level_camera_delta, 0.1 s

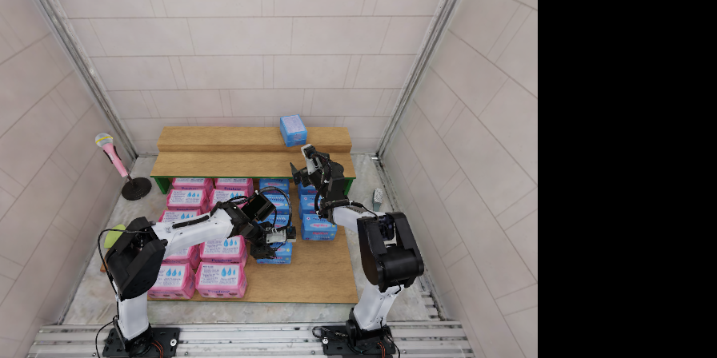R 119 647 623, -37 10 92, -90 22 -38, 92. L 10 789 354, 48 88 -1, 2 0 100, 57. Camera 860, -1 77 64, 100 1 0

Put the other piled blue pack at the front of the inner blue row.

R501499525501512517500 L500500500500500500459
